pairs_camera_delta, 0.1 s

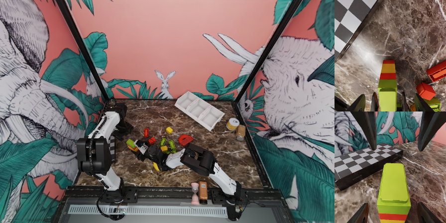R -203 230 873, -85 -25 47, 50 -67 54, 63. L -259 160 851, -1 64 77, 54 -65 54, 62. Camera 894, 1 -63 -77

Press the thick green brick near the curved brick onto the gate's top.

R: position x=+2 y=-33 z=-35 rotation rx=-0.3 ry=-0.3 rz=+0.9 grip=-1 | L: position x=+1 y=-4 z=-1 rotation rx=+0.0 ry=+0.6 rz=+0.6 grip=-1
